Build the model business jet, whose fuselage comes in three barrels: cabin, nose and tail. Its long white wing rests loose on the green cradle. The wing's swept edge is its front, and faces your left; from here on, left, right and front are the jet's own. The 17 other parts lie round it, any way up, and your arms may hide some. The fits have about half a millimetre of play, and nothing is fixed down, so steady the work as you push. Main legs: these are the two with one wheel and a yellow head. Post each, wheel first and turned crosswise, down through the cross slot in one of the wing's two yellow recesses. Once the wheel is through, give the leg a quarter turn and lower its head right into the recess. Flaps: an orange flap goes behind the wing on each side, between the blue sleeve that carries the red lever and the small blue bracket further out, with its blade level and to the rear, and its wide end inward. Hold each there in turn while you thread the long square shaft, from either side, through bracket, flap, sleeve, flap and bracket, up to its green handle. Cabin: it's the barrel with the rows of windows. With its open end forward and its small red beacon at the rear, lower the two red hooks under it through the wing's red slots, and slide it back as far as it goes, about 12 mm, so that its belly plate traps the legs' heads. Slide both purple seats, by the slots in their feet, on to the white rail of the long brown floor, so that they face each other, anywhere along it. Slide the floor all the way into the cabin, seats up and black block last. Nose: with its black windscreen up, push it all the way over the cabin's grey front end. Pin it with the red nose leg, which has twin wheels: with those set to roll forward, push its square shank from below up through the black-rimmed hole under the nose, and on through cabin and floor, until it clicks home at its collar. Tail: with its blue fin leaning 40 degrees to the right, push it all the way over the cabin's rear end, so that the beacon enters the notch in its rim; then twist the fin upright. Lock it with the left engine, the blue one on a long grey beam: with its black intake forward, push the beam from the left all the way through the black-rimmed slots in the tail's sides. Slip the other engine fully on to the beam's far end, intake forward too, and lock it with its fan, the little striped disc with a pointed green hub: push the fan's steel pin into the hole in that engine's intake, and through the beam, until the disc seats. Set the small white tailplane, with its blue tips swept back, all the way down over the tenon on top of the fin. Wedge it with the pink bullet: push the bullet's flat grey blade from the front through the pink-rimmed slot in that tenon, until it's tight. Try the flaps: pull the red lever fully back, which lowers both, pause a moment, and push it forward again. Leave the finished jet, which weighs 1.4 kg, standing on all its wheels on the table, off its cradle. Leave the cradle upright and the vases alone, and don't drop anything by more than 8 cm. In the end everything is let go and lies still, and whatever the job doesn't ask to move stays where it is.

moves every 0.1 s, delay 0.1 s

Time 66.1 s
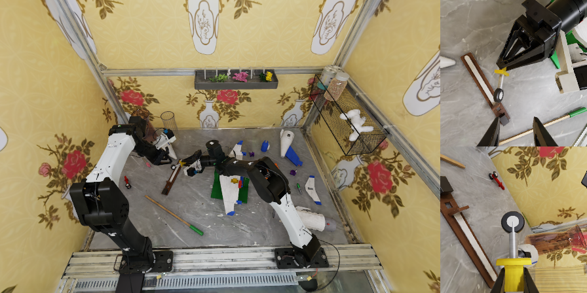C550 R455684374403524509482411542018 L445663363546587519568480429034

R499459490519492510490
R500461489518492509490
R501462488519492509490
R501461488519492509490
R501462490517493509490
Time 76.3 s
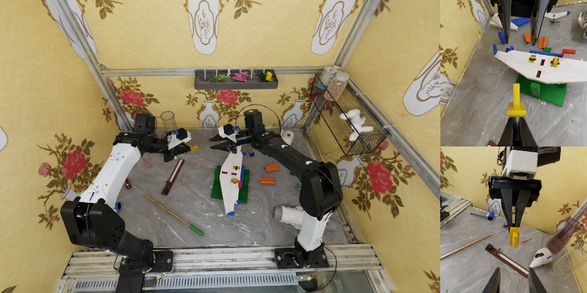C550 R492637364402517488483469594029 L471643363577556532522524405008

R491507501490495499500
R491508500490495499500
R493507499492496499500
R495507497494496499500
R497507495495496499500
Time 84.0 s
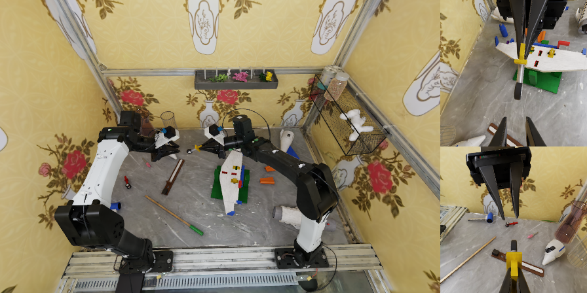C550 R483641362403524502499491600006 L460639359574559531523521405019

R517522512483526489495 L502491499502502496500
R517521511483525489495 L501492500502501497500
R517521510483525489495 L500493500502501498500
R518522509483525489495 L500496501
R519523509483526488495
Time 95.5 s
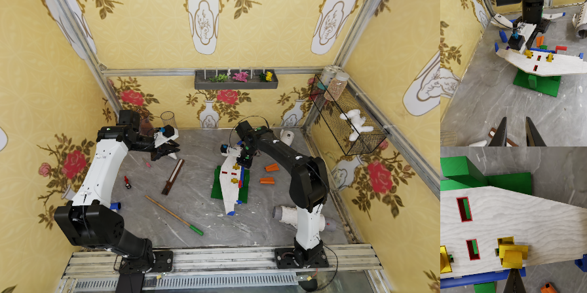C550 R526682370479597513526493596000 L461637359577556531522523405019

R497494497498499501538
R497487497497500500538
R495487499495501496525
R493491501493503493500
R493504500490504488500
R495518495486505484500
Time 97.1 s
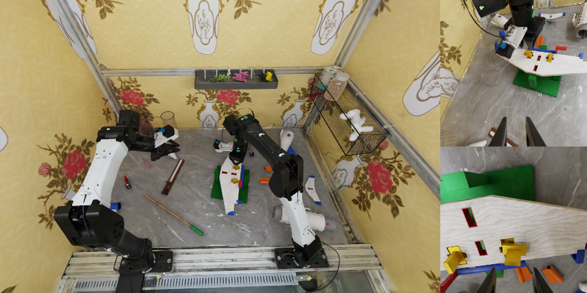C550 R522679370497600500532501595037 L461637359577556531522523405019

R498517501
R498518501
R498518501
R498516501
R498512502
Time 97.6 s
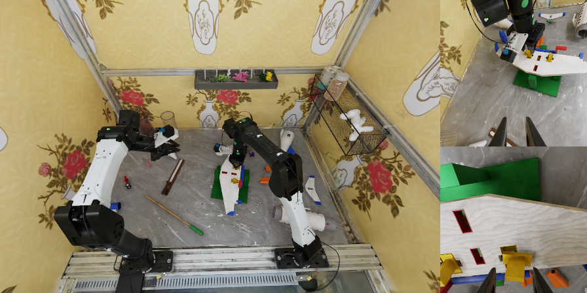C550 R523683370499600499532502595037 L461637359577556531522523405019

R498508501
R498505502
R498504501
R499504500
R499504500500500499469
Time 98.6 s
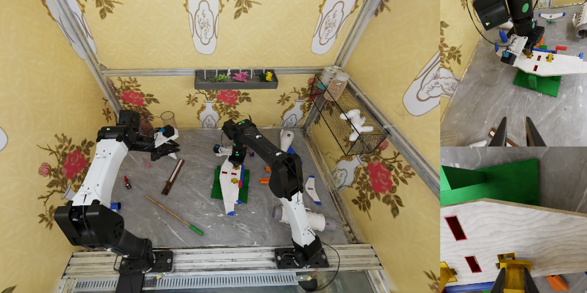C550 R522684371499600500532500595018 L461637359577556531522523405019

R500503499
R499503499
R500503499
R500503499
R500503499
R500503499
R500503499
R500503499
R500503500
R500503499
R500503499
R500503499
R500503499
R500500499498501501490
R500497499497501502490
R499496496496501502490
R498496493496501502490
R497495493497501503490
R498496494497501502490
R498496494497500502490
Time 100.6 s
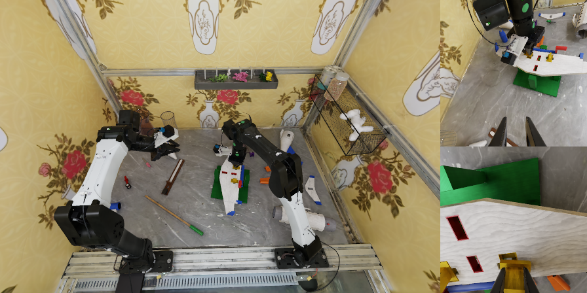C550 R522684370499600499532501595018 L461637359577556531522523405019

R498496494497508503490
R498496494497516503490
R499496495497523503490
R500496496497527503490
R500496496497529503490
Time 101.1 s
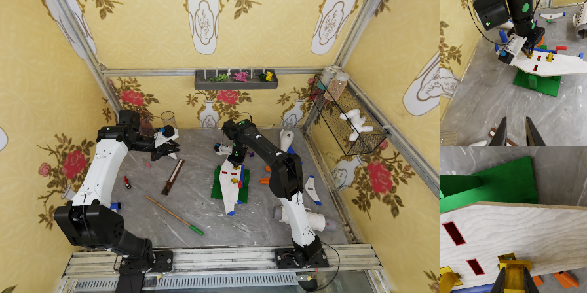C550 R522684370498600500548501588018 L461637359577556531522523405019

R500496496498530503490
R500496496498530503490
R500496496498530503490
R500496496498530503490
R500496496498531503490
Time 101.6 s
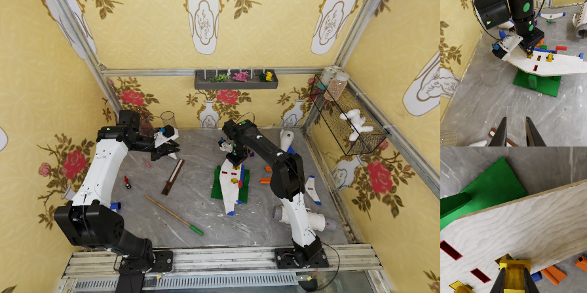C550 R522684371497600501574501567018 L461637359577556531522523405019

R499496495498530503490
R498496494498530503490
R498496494498530503490
R498496494497530502490
R499496494497530502490
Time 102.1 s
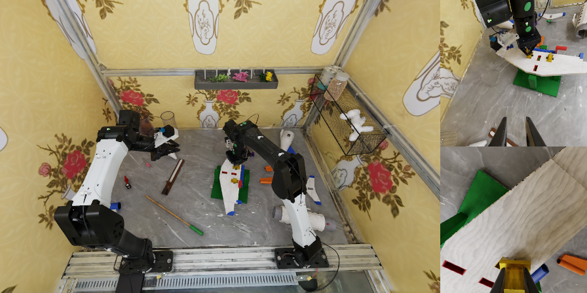C550 R522684371496600503593503537018 L461637359577556531522523405019

R499496494497529502490
R499496494498529502490
R499496494498529502490
R499497494498527501490
R499498494498525501490
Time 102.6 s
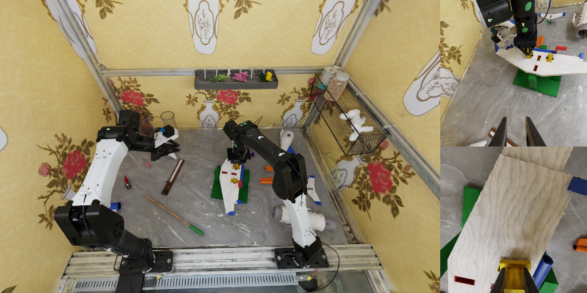C550 R522684371496600503600504503018 L461637359577556531522523405019

R499498494499518500490
R499498494499511500490
R499498494498505500490
R499498494498502500490
R499498494
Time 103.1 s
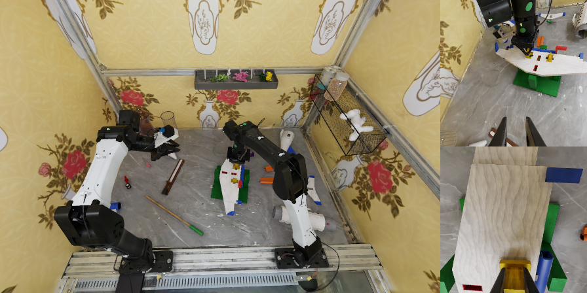C550 R522684371496600505599505488018 L461637359577556531522523405019

R499498494
R499498494
R499498494
R499498494
R499498494
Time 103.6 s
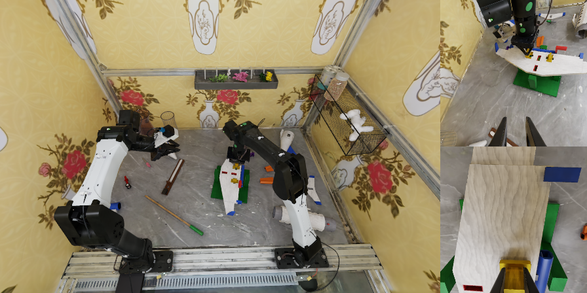C550 R522684371496600505599504487018 L461637359577556531522523405019

R499498495
R500498498
R500498503
R500498503
R500498502
R500498502
R500498502
R500498502
R500498502
R500498502
R500498502
R501500502501503502490
R502502502500505503490
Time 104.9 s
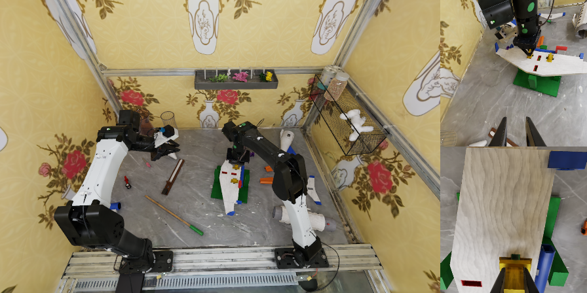C550 R522684369496600502599504488018 L461637359577556531522523405019

R502504502501505502490
R501506502501503501490
R501506502
R501504502
R501501501
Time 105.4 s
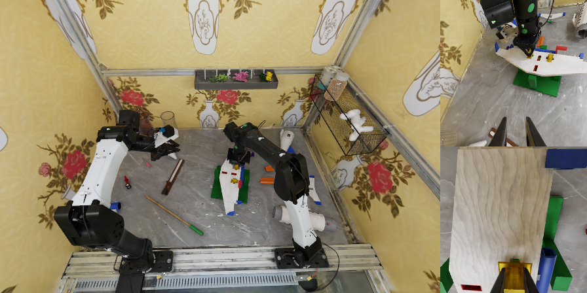C550 R522686369494600502599506485018 L461637359577556531522523405019

R501501501
R501501501
R501501501
R501501501
R501501501
hold
R501501501
hold
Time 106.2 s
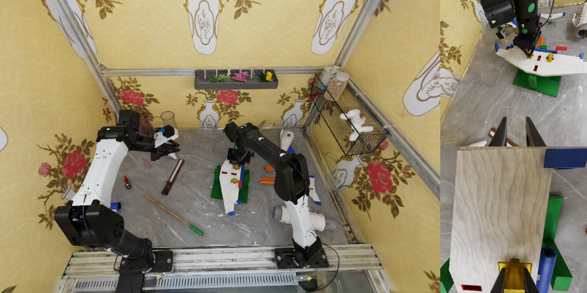C550 R522686369494600502599506484018 L461637359577556531522523405019

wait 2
R500501501501500500518 L506506487496504501520
R500501500501500501518 L512512474493507502520
R500501500501500501514 L517518462489510503511
R499496503 L514516467491509503500
R499496503 L513514463491509504500
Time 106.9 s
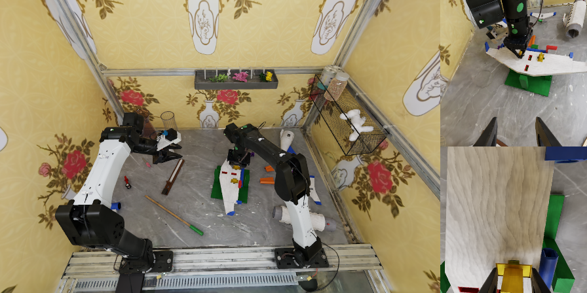C550 R522687369493600502598507484034 L465641353578559521514515402039

R499497503 L512513460491510504500
R499497503 L516517453489512505500
R500489502 L517519449488513505500
R500481502 L516519449488512506500
R500474502 L514518450488512506500
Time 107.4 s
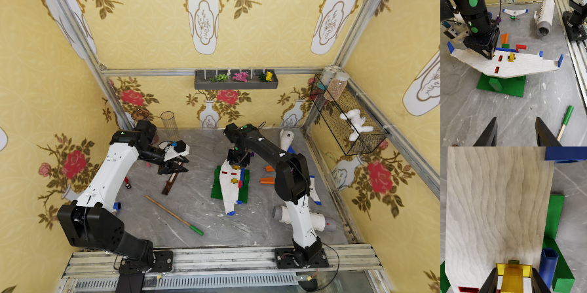C550 R522686369493600502598507484034 L472647340577563503500504400039

R504470503502500501500 L514518450488512506500
R508473501501499500500 L513518451488512506500
R512476499 L513519451487512506500
R523484507502495501540 L513518451487512506500
R533493516505492503540 L512518451487511506500
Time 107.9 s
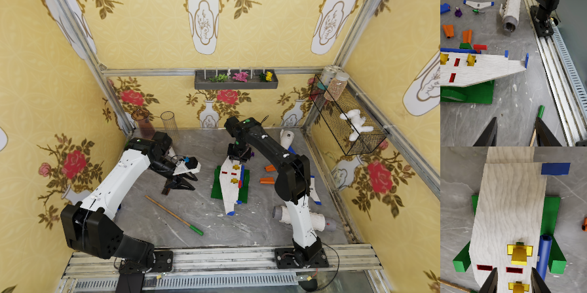C550 R522676371490599506598511485052 L480654324573566481483490402039

R541502521507490504540 L512517451487511506500
R541505523510487504520 L505511465491506505500
R537506524513485505511 L500505479494503503500
R532506523515484505500 L496500489496500502500
R533507521516484504500 L496500491497499502500
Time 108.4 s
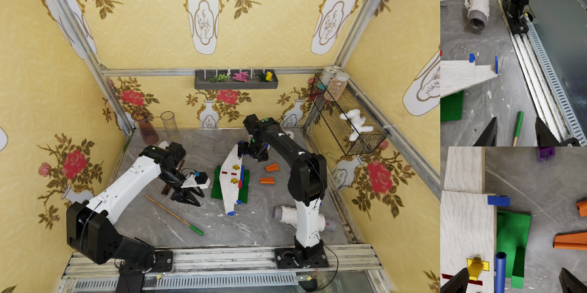C550 R540680376486598511599515495092 L485658314568566467473481406039

R534508520518484503500 L496500491497499502500
R534509518518484502500 L496500491497499502500
R534510515518484501500 L496499492498500502500
R534511514519484500500 L497500494
R532512512518485500500 L498501497
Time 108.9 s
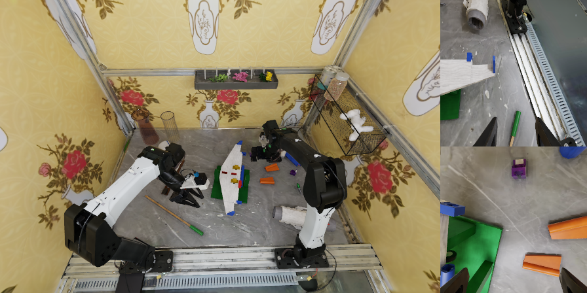C550 R556687378482596523598516511092 L484658312567566467474479406039

R532513509519485499500 L499501499
R531513507519486498500
R529512505519486497500
R519505509516489497500
R515502510515490497500
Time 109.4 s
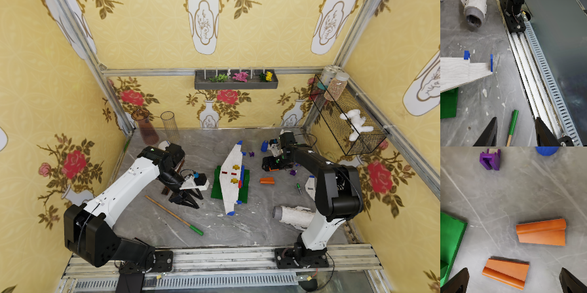C550 R569696375480592534596512525092 L484658312566567466474478406039

R512501509514491498500
R513504503512492498500
R513503503510494498500
R511501505509494498500
R508500506508495498500
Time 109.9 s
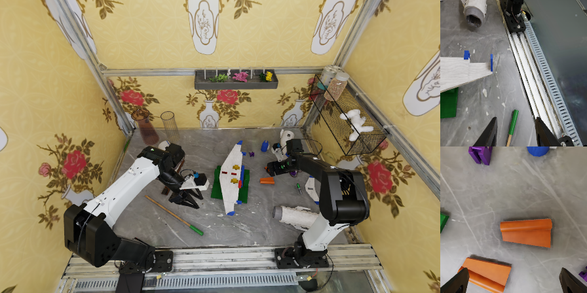C550 R574699375480589541595506532092 L484658312566567466474478406039

R507500504508495499500
R507501503507496499500
R507501502506496499500
R506499503506496499500
R504498504505497500500
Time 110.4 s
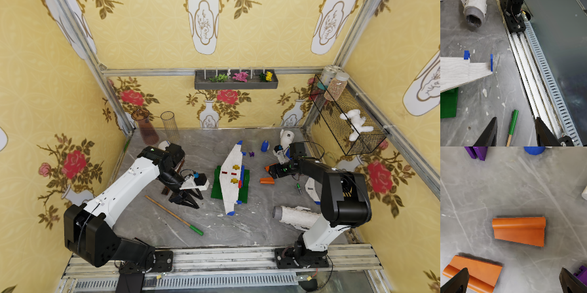C550 R577701374481587545594503535092 L484658312566567466474478406039

R502497504505497500500
R501496505504498500500
R501497504503498501500
R501497504503498501500
R501497503503498501500
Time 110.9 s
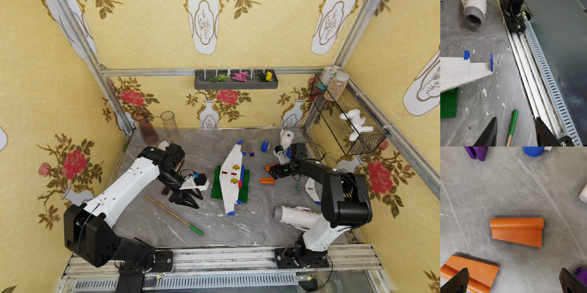C550 R577701374480586546593502537092 L484658312566567466474478406039

R501497503
hold
hold
hold
hold
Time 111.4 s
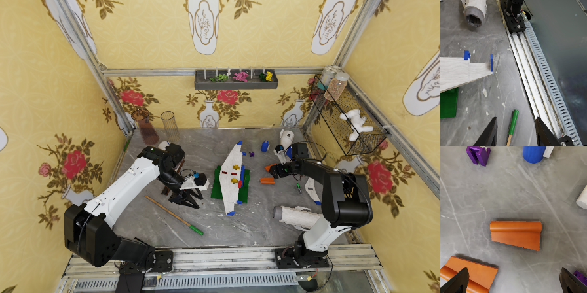C550 R577700375479585548592502538092 L484658312566567466474478406039

hold
R497510505502501500500
R495519510503501500500
R494522511503501500500
R494524513502501501500
R493524512502501501500
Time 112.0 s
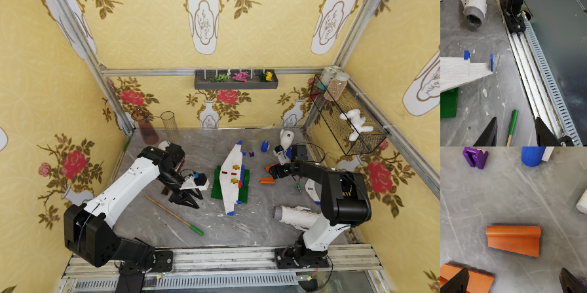C550 R577703378479583552592500538092 L484658312566567466474478406039

R494521511
R494519509
R494517508
R494517507
R494517507
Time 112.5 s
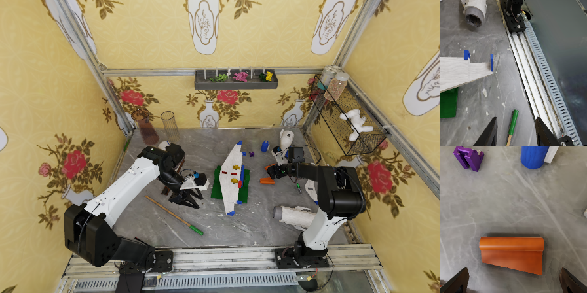C550 R576707381478581554592499538092 L484658312566567466474478406039

R494517507
R495515507
R496511506
R497508506
R497507505
